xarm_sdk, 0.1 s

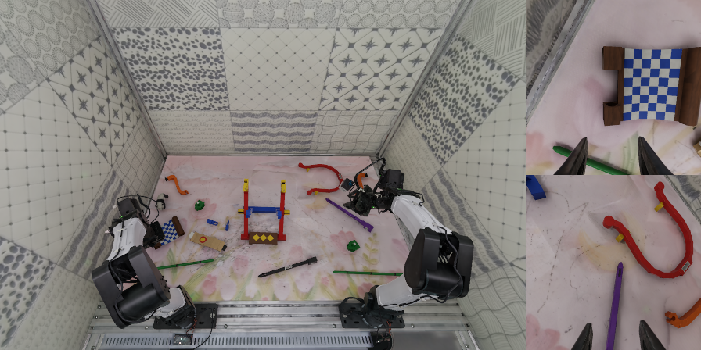R 373 -292 123, 49 41 -77, 81 -54 23, 42. L 230 465 71, 21 16 -97, 55 -84 -2, 46. Camera -118 57 881, 64 -1 -77, 0 -100 0
right.set_servo_cartesian([373.4, -292.0, 123.0, 163.2, -36.7, 66.7])
right.set_gripper_position(388)
left.set_servo_cartesian([230.0, 464.9, 71.5, -178.8, -15.0, 32.9])
left.set_gripper_position(428)

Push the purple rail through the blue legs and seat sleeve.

right.set_servo_cartesian([352.6, -319.0, 95.0, 170.7, -38.2, 60.8])
right.set_gripper_position(382)
left.set_servo_cartesian([230.1, 464.9, 71.7, -178.8, -15.1, 32.9])
left.set_gripper_position(425)
